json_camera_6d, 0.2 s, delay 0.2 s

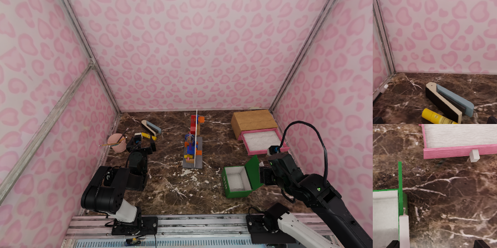R 352 200 686, 11 3 99, 99 -6 -11, 65. L -237 75 854, -16 -76 63, 99 -10 13, 91. Camera 873, -2 -64 -77
{"right": {"position": [0.352, 0.200, 0.686], "rotation": [-0.054, -0.998, 0.039, 0.993, -0.058, -0.106], "gripper": 0.065}, "left": {"position": [-0.237, 0.075, 0.854], "rotation": [0.032, -0.643, -0.765, 0.987, -0.102, 0.127], "gripper": 0.091}}

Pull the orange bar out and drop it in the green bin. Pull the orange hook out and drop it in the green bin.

{"right": {"position": [0.335, 0.190, 0.636], "rotation": [-0.102, -0.995, -0.010, 0.994, -0.103, 0.042], "gripper": 0.065}, "left": {"position": [-0.237, 0.075, 0.854], "rotation": [0.032, -0.643, -0.766, 0.987, -0.102, 0.127], "gripper": 0.091}}
